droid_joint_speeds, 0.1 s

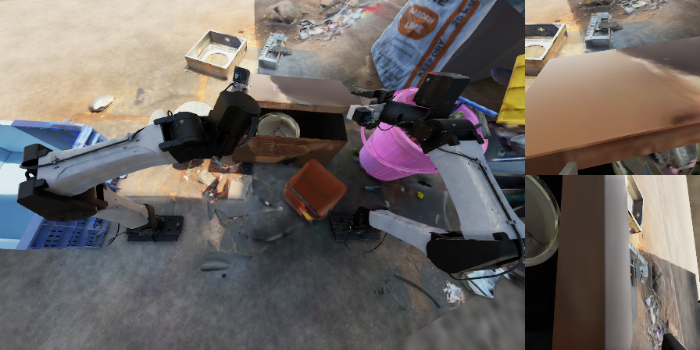R joints 4 63 67 -31 -33 -87, 325 -284 333, 71 60 -38, 49 -1 87, 50. L joints -68 94 95 -33 -49 -23, 283 40 345, 91 -23 -35, -27 -96 -5, 39. Camera -84 16 710, 39 -5 -92, -1 -100 5

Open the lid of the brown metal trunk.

[-0.15, 0.37, 0.51, -0.20, -0.42, 0.39, 0.47, -0.05, -0.17, -0.36, 0.06, -0.20, 0.30, 0.53]
